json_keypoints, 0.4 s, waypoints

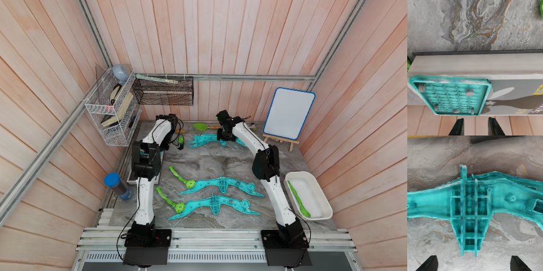R 527 -73 92, 40 -2 -92, -7 -100 -1, 63. L 437 313 100, 2 42 -91, -100 1 -1, 22. Camera -128 67 886, 65 -1 -76, 0 -100 1
{"right": {"points": [479.4, -71.2, 202.3, 530.2, -31.9, 92.8, 524.1, -115.1, 91.8]}, "left": {"points": [435.2, 262.8, 208.5, 416.6, 313.3, 99.3, 458.3, 312.7, 99.8]}}

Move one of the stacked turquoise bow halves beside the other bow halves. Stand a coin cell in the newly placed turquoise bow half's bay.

{"right": {"points": [479.4, -71.2, 202.3, 530.2, -31.6, 92.8, 524.1, -115.3, 91.8]}, "left": {"points": [440.7, 269.3, 194.2, 424.8, 321.5, 85.3, 466.0, 317.4, 85.2]}}
